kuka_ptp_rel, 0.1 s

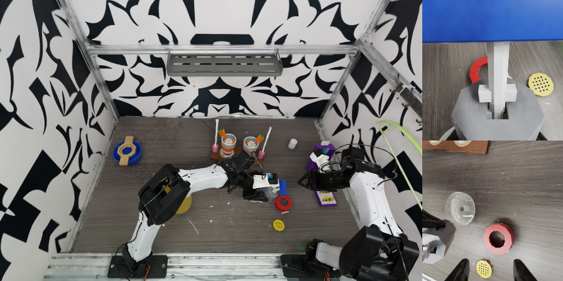R joints -21 70 58 -65 -32 -17, 247 -304 157, 37 42 -83, 8 -91 -42, 40. L joints -54 118 83 -13 35 36, 235 -163 92, -13 -76 -63, -98 19 -3, 48. Camera -151 59 883, 64 -1 -77, -1 -100 1

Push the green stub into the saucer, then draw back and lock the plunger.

R: PTP_REL {A1 1.95, A2 -0.09, A3 0.91, A4 -1.30, A5 -0.71, A6 1.70}
R: GRIP(37.9)
L: PTP_REL {A1 0.02, A2 0.45, A3 -0.47, A4 0.77, A5 -0.21, A6 -0.12}
L: GRIP(5.1)
